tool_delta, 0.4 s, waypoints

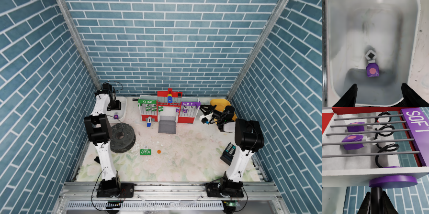R 294 730 616, -78 3 62, 0 -100 5, 17. L -335 782 636, -3 95 32, 99 0 11, 68. Camera 893, 1 77 64, 100 -1 0

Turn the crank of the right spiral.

R499502500499499499495 L482488520503484489501
